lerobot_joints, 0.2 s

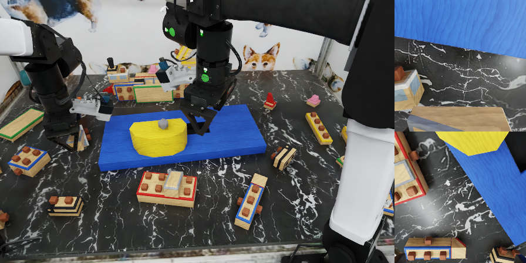R joints 40 103 100 -85 0 -19, 256 -83 171, 2 2 -100, 87 -49 1, 83. L joints -11 101 76 -66 0 64, 308 242 80, -1 -1 -100, -96 -26 1, 63. Camera -158 -35 505, 74 -4 -67, -6 -100 0
{"right_j1.pos": 40.0, "right_j2.pos": 102.8, "right_j3.pos": 99.9, "right_j4.pos": -85.0, "right_j5.pos": -0.4, "right_j6.pos": -18.5, "right_grip.pos": 90, "left_j1.pos": -10.7, "left_j2.pos": 100.8, "left_j3.pos": 76.1, "left_j4.pos": -65.7, "left_j5.pos": 0.2, "left_j6.pos": 64.0, "left_grip.pos": 68}

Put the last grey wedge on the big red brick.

{"right_j1.pos": 33.9, "right_j2.pos": 97.8, "right_j3.pos": 97.7, "right_j4.pos": -85.2, "right_j5.pos": -1.0, "right_j6.pos": -16.0, "right_grip.pos": 91, "left_j1.pos": -15.9, "left_j2.pos": 99.5, "left_j3.pos": 84.4, "left_j4.pos": -75.8, "left_j5.pos": -0.1, "left_j6.pos": 61.4, "left_grip.pos": 25}
